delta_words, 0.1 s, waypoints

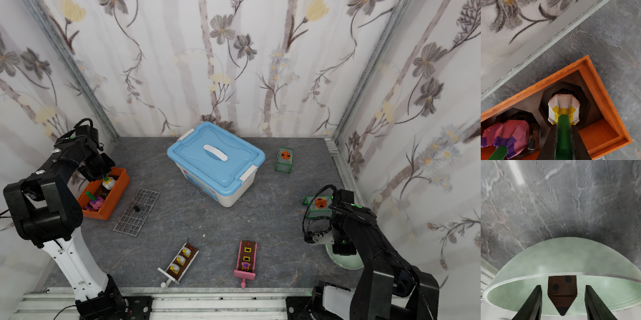R 352 745 232, 34 94 -5, 15 0 99, 42. L -540 694 489, -28 94 21, 61 1 79, 14. Camera 803, 0 77 63, 100 -1 0

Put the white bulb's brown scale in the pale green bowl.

R right 0 ccw 1 open 1 L right 1 down 2 tipaway 0 close 14
